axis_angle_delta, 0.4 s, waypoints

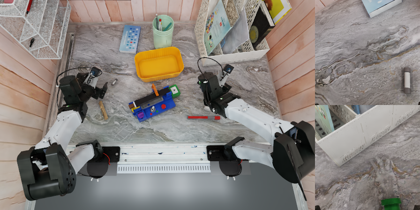R 330 -247 101, 76 -34 -56, -49 -86 -14, 87. L 338 309 99, 82 -17 -54, -40 -85 -33, 90. Camera -18 20 808, 30 1 -95, -1 -100 -1

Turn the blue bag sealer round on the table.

right position: -3.0 7.1 0.9; rotation: 0.40 0.72 -0.57 25.7; gripper: 8.7
left position: -4.7 -1.7 0.7; rotation: 0.41 0.46 -0.79 37.9; gripper: 8.4
